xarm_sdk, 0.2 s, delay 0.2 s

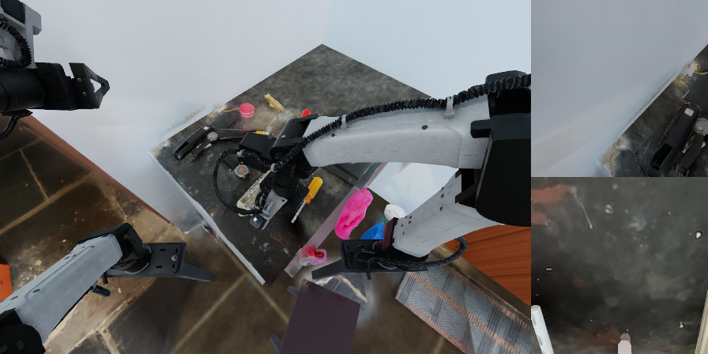R 132 -50 62, 0 1 -100, 63 78 0, 3. L 268 347 320, 84 -1 -54, -3 -100 -1, 94. Camera -78 2 565, 50 -2 -87, -2 -100 1
right.set_servo_cartesian([132.1, -50.1, 62.1, 179.8, -0.3, 141.2])
right.set_gripper_position(27)
left.set_servo_cartesian([268.2, 347.4, 319.8, -178.6, -57.1, -2.7])
left.set_gripper_position(850)

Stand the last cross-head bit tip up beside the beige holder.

right.set_servo_cartesian([133.3, -48.6, 37.8, 180.7, -0.3, 141.2])
right.set_gripper_position(0)
left.set_servo_cartesian([268.1, 347.3, 319.9, -178.5, -57.2, -2.7])
